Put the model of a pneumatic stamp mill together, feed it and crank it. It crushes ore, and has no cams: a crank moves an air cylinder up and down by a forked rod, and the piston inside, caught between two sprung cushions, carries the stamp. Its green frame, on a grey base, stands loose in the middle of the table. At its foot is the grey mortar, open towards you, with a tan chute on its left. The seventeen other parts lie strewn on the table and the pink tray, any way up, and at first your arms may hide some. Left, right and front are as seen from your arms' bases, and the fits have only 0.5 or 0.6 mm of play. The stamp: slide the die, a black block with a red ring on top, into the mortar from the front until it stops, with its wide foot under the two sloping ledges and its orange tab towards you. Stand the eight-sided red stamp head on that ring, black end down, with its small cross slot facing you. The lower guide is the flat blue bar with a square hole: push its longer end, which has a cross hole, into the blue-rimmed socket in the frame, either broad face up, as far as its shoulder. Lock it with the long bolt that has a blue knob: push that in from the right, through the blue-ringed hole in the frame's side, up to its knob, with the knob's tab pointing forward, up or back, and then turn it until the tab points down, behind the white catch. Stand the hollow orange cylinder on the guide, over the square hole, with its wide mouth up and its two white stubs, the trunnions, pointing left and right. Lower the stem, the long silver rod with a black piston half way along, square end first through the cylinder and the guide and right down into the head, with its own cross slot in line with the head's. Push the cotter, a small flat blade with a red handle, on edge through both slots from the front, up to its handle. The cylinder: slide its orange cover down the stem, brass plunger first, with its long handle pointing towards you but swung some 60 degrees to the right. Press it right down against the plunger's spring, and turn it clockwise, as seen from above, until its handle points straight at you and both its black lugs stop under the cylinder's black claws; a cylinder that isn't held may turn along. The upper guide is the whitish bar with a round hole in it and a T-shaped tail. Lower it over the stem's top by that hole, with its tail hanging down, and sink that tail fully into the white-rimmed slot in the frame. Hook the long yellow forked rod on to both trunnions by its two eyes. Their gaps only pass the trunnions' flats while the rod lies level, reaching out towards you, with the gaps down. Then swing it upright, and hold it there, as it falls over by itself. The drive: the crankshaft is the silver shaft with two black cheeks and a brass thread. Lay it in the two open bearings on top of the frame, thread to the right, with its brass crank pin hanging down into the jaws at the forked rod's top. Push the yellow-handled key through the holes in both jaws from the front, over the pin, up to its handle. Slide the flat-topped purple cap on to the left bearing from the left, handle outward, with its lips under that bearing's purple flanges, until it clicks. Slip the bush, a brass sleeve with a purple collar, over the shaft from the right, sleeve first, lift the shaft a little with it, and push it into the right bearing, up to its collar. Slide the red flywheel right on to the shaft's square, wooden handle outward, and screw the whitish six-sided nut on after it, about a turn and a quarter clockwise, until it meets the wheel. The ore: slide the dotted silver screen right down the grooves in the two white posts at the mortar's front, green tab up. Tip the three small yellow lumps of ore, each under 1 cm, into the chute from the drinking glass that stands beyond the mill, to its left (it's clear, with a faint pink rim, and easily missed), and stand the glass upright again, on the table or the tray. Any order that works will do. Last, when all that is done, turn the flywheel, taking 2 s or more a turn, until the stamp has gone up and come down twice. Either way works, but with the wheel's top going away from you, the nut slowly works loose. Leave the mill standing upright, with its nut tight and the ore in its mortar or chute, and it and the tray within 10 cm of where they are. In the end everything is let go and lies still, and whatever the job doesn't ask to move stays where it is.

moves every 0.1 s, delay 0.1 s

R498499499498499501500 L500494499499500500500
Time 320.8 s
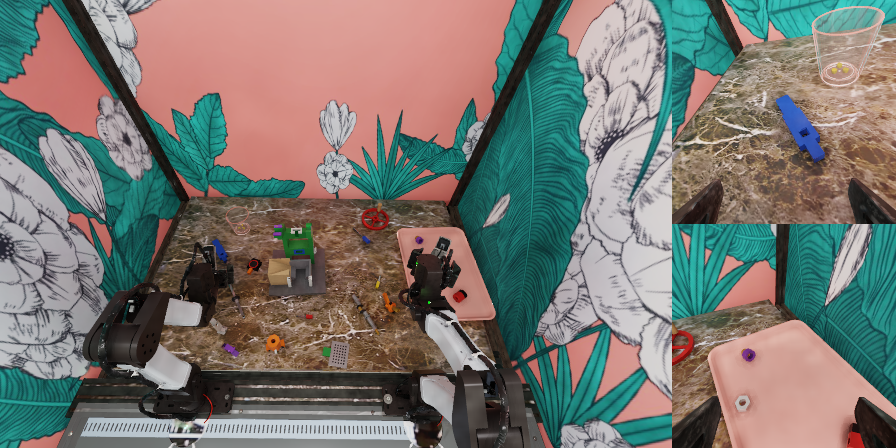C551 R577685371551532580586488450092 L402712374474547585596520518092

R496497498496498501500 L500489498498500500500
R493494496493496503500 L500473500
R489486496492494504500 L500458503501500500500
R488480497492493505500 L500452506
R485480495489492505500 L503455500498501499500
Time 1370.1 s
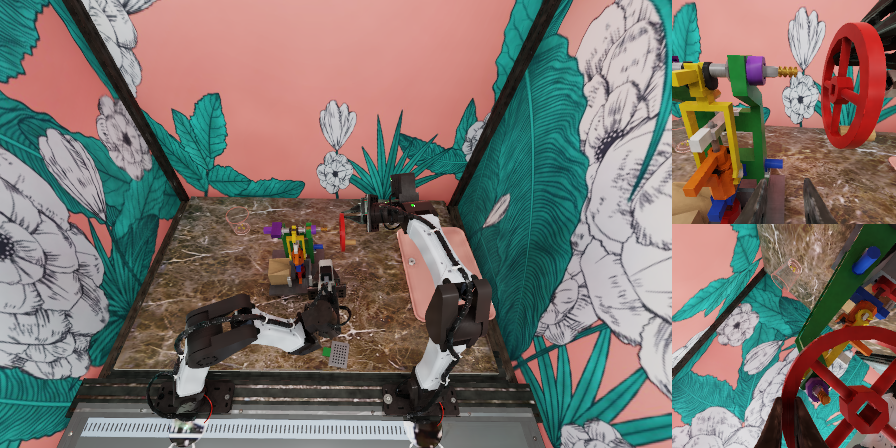C551 R505659389413542524511566426010 L497678355493500600600498507027

R497483500505499502491 L500502500
R499484499505499502491 L501502500
R499484500505499502491 L501502500
R499484500505499502491
R499484500506499502491
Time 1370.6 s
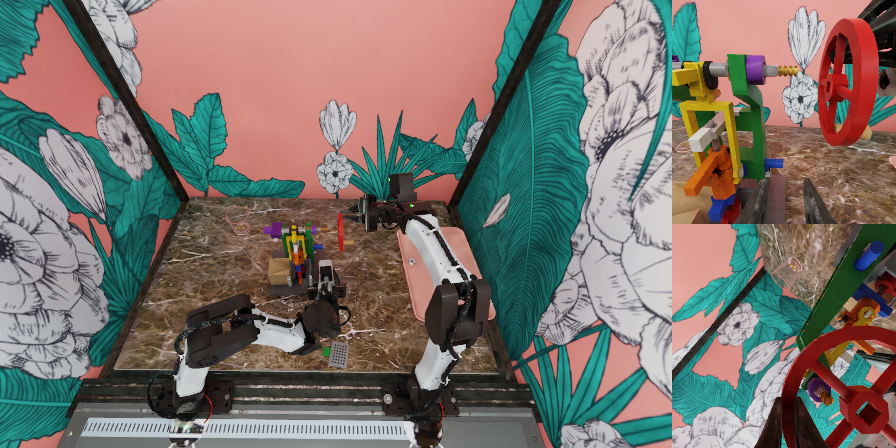C551 R505658389412542524511565425010 L497678355493500600600498507027

R499483500506499502491
R499484500506499501491
R499484499506498501491
R499484499506498501491
R499484499506498501491
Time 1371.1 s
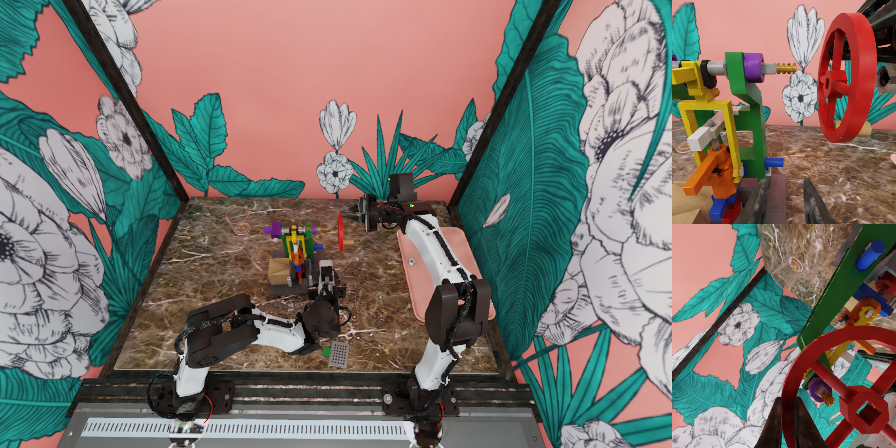C551 R505658389412542524510565425010 L497679355493500600600500507027

R499484499506498501491
R499484499506498501491
R499484499506499501491
R499487499505499501491
R500491498503499501491
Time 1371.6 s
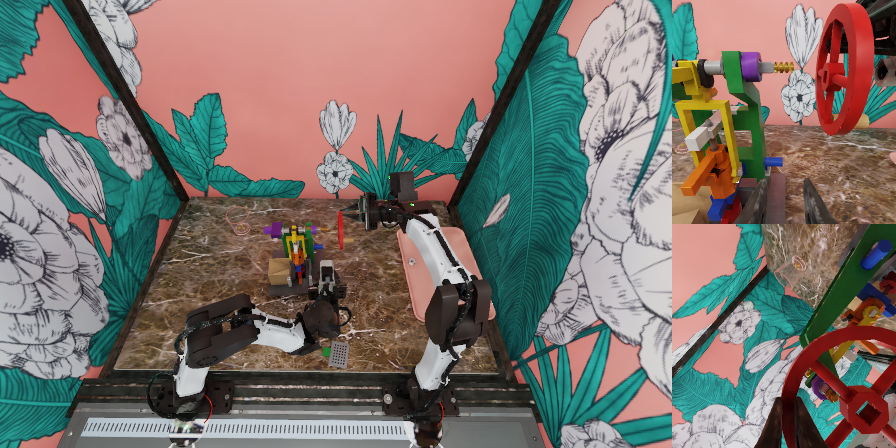C551 R504657390412541525511567427010 L498679355494500600600500506027

R500491498503499501491
R500491498503499501491
R499491498503499501491
R500491498503499501491
R500491498
R500492498
R500492498
R500492498
R500492498
R500492498
R500492498
R500492498
R500493498
R500494498
R500495498
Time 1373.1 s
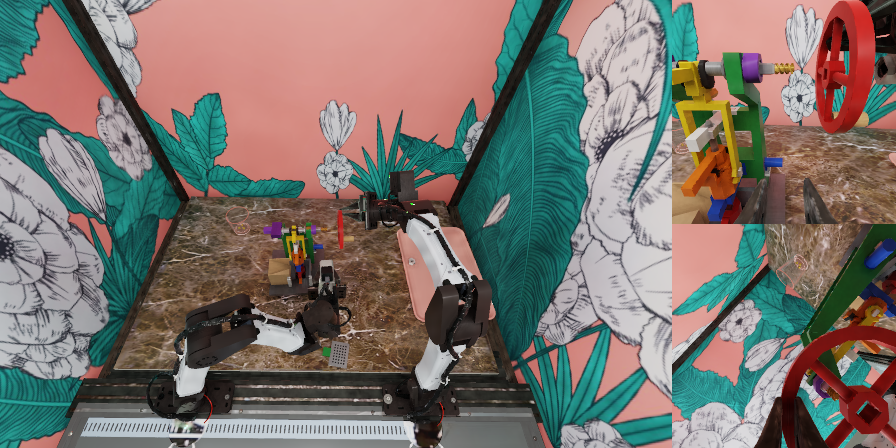C551 R504655389412541525511568428010 L497679355494500600600500506027

R500496499
R500497499
R500497499
R500497500
R500498500
R500498500
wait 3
R497498499
R495498499
R492498498
R490498498501501501491
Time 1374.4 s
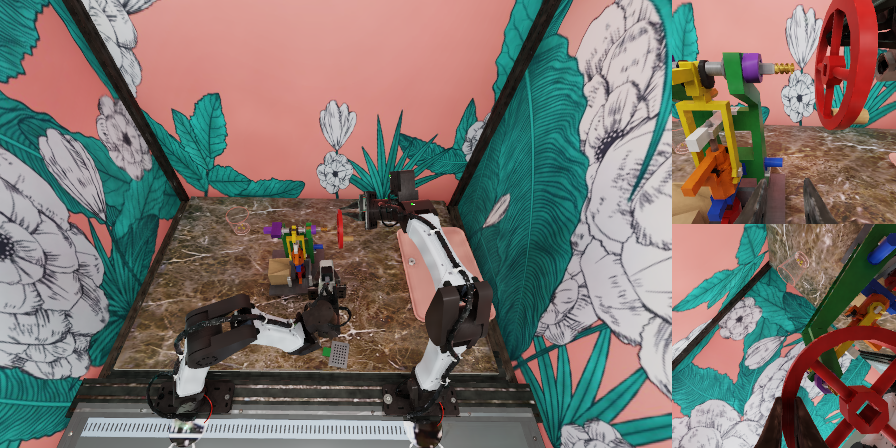C551 R504654389412540525511569429010 L497679355494500600600500506027

R490499499
R491501501
R495507502499503499491
R495512504498503498491
R494514504497504498491
